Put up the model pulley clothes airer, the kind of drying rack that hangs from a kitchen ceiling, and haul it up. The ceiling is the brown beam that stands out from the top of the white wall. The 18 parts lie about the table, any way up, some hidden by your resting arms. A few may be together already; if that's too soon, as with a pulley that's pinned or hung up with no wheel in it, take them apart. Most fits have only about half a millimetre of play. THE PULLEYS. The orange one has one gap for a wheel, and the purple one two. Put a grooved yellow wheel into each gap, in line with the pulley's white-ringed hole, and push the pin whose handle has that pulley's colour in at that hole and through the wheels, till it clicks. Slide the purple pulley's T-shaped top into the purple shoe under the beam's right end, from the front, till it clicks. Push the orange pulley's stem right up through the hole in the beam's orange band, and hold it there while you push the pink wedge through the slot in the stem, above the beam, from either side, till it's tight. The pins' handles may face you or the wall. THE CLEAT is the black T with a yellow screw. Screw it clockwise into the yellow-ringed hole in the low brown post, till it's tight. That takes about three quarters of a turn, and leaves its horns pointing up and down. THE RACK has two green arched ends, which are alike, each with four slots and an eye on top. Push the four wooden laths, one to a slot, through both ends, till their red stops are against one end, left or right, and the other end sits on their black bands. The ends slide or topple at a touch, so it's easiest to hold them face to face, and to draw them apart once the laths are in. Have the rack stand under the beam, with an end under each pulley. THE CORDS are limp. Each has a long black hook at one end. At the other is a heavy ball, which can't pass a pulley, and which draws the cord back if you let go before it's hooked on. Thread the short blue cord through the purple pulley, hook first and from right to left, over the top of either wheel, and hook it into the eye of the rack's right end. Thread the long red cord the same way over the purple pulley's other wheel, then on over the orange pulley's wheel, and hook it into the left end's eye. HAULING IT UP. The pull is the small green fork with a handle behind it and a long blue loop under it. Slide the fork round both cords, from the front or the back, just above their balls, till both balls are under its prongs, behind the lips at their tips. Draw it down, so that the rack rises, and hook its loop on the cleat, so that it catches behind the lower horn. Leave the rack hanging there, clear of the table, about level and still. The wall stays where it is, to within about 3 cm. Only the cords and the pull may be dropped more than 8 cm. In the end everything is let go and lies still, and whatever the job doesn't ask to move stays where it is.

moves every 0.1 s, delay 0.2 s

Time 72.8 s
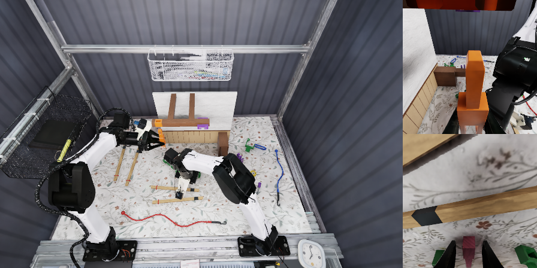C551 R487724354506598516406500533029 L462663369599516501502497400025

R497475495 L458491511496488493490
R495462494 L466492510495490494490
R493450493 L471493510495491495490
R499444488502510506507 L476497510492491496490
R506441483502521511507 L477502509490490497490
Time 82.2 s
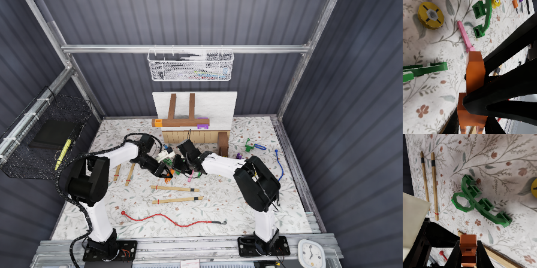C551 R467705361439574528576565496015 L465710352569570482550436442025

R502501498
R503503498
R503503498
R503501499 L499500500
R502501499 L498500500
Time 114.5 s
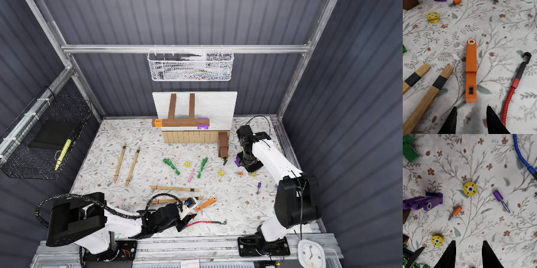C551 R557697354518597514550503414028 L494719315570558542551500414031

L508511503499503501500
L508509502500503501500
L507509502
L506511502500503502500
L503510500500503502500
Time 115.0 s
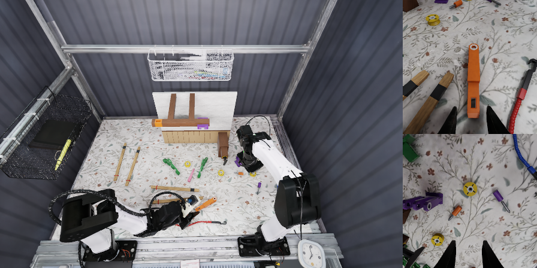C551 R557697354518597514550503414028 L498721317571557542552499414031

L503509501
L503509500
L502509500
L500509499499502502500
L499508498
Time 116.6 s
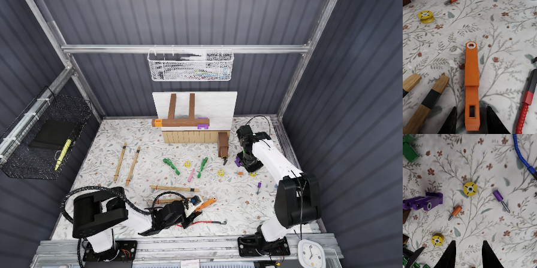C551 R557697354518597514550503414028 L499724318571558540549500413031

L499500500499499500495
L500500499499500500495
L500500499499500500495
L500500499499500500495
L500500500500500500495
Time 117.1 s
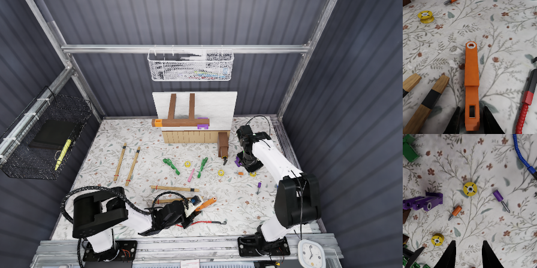C551 R557697354518597514550503414028 L499724318571558540549500413021

L499500500500500500495
L499500500500500500495
L499500500500500500495
L499500500500499500495
L499500500500499500495
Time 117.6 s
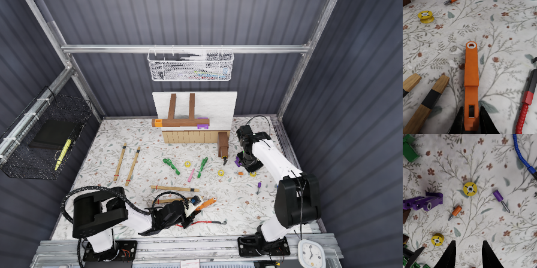C551 R557697354518597514550503414028 L499724318571558540549500413016

L500500500500500500509
hold
hold
hold
hold
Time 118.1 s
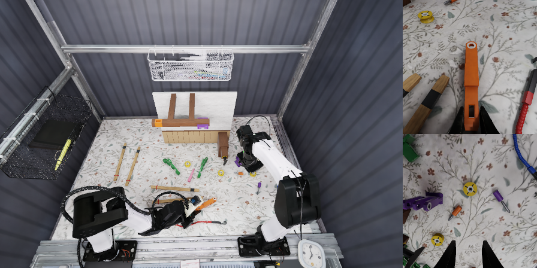C551 R557697354518597514550503414028 L499724318571558540549500413016

hold
R507507506496498503524
R515514513492497507524
R522522518490495510512
R521523521492493513500
R515521520494491513500
R507513516497491511500
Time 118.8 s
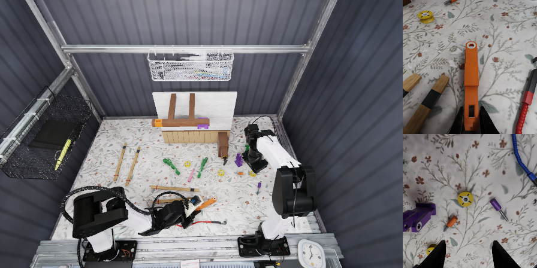C551 R565704358512599502549496413052 L499724318571558540549500413016

R500512513500491508500
R497511510502493506500
R497513508502495505500
R498516505501496504500
R499515502499497504500
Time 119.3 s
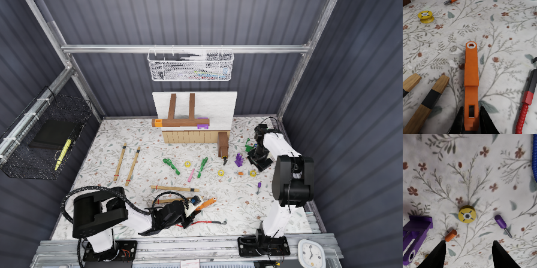C551 R568709362503600501554499416052 L499724318571558540549500413016

R498513501499498503500
R497511501500498502500
R496511500
R497512499
R497512500
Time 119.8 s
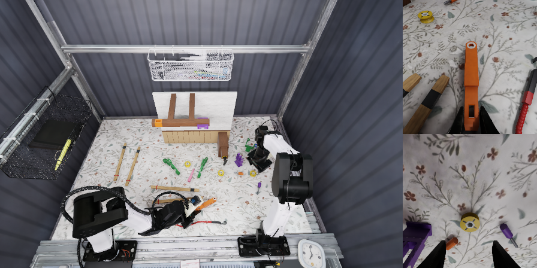C551 R569714362502600500555499416052 L499724318571558540549500413016

R497509500
R497506500
R497504499
R496504498
R497504498
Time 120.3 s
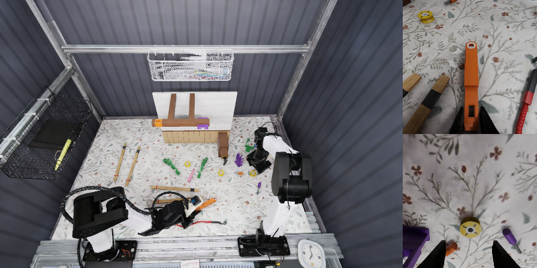C551 R569716363502600501555500417052 L499724318571558540549500413016

R497503498
R497501499
R498501499
hold
hold
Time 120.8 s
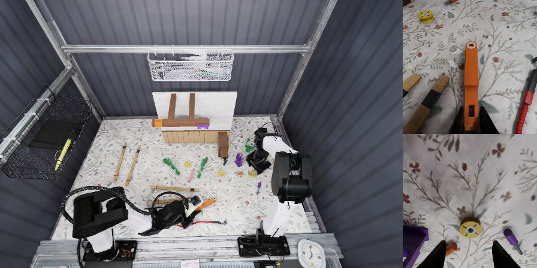C551 R569717362500600500556500417052 L499724318571558540549500413016

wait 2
R499504499
R498508499
R498512499
R499512500
R499511502
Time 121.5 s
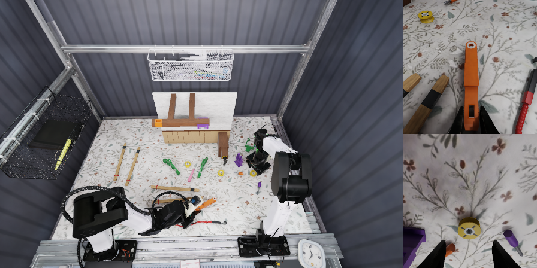C551 R568719361500600499556499417052 L499724318571558540549500413016

R500509503
R500508504
R500508503
R500506502
R500505502
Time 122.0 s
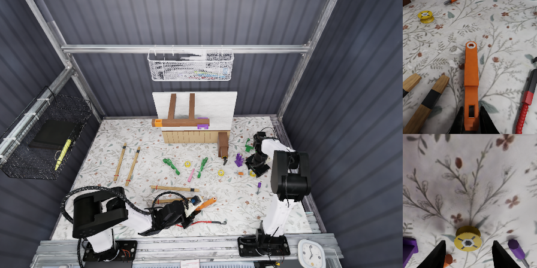C551 R568723361500600499556499417052 L499724318571558540549500413016

R500505502
R500503502
R500502501
hold
hold
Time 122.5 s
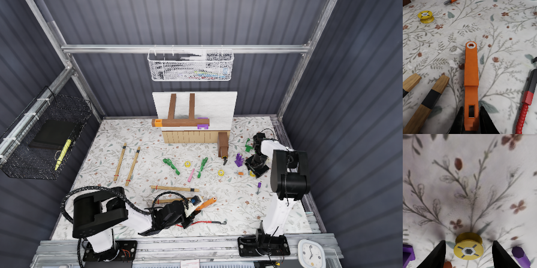C551 R568725361500600500556500417052 L499724318571558540549500413016

hold
hold
R500500500500500499460
R499500500500500499460
R500500500500500499467
R500500500500500499469
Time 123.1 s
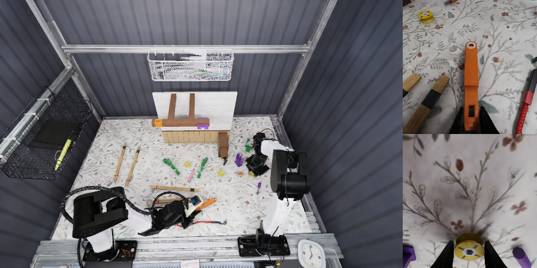C551 R568725362500600500556500417032 L499724318571558540549500413016

R500500500500500499469
R500500500500500499469
R501487499
R501473499
R490467492499501501490
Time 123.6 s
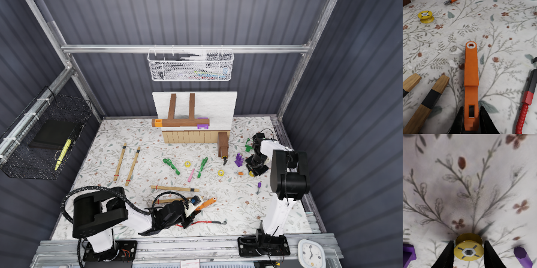C551 R568725362500600500557500418032 L499724318571558540549500413016

R478462489500502503490
R469462485501502504490
R465471480500503505490
R463482475498504506490
R463491469497505507490
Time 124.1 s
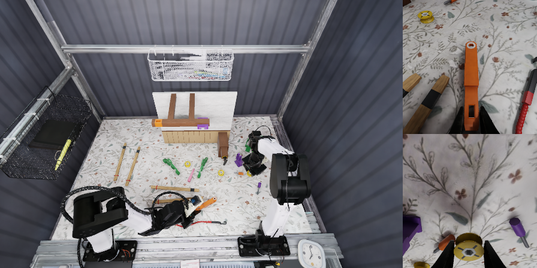C551 R561717358499600498557499418032 L499724318571558540549500413016

R472494474497505506490
R472495477498505506490
R469495479499505507490
R463497476499505507490
R469495483500505507490
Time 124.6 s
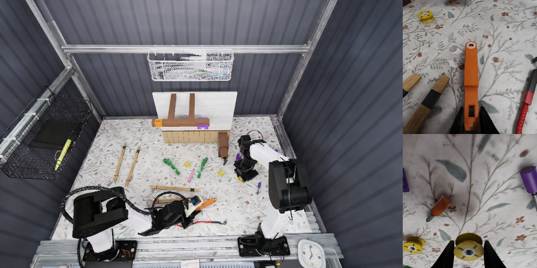C551 R548717348495600493555497417032 L499724318571558540549500413016

R470496485501505507490
R468497484501506507490
R465499481500505507490
R469497485500504507490
R475498490501505506490
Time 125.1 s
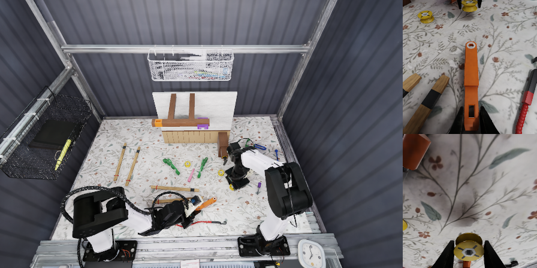C551 R537719340491599491554497416032 L499724318571558540549500413016

R480499492501505505490
R481499492501504505490
R482499493501503505490
R485497495502503504490
R488497497502503504490
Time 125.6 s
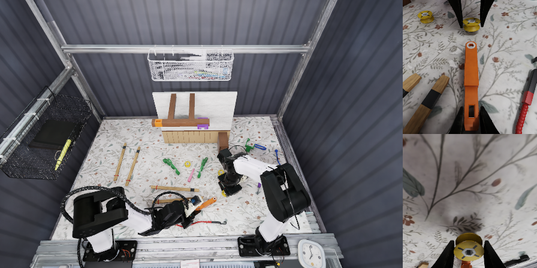C551 R529722334488599489552497415032 L499724318571558540549500413016

R489497498502502504490
R490497499502502504490
R489498498501501504490
R489498498501501503490
R491497498501501503490
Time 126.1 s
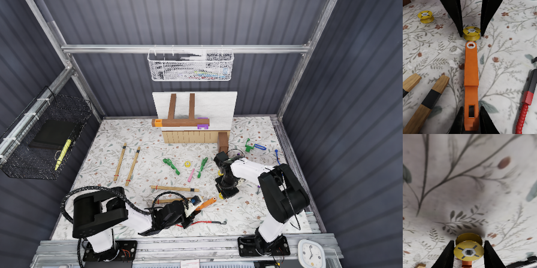C551 R526724332487599490551498414032 L499724318571558540549500413016

R494497499500501503490
R497497499
R497496500
R497496500
R497496499
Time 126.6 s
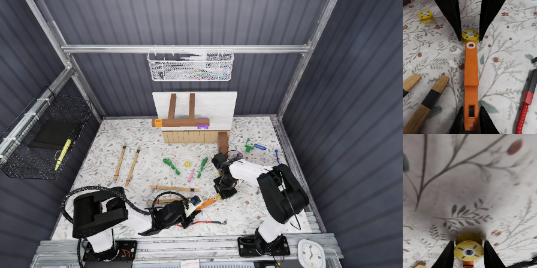C551 R524724332486599491551499414032 L499724318571558540549500413016

R498496500
R498497500
R499497500
R499497500
R500497501
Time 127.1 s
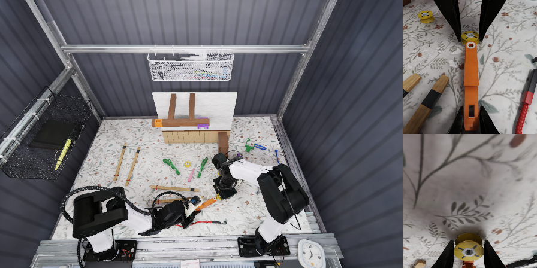C551 R523724332485598490551499414032 L499724318571558540549500413016

hold
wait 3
R500500498501500498490
R498500496
R498500496
R497501495
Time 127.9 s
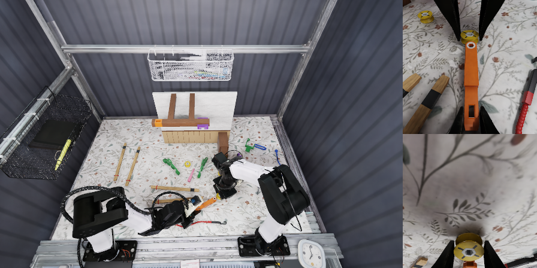C551 R523723332484598491551501414032 L499724318571558540549500413016

R499502496
R501503498
R502503498
R502502498
R502502498
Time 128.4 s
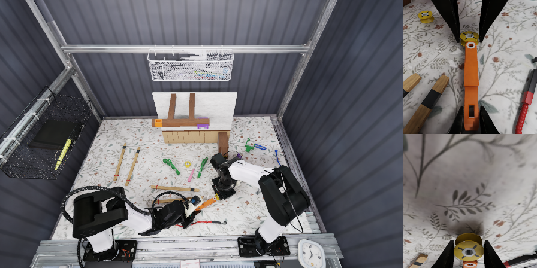C551 R521723331484598491550501414032 L499724318571558540549500413016

R501502498
R501502499
hold
hold
hold
hold
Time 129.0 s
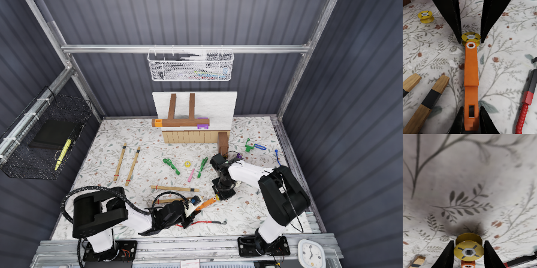C551 R522723330485598491551500414032 L499724318571558540549500413016

hold
R499501500
R498501499
R498502499
R498502500
R498502500
R497502500
R497502499
R497501499
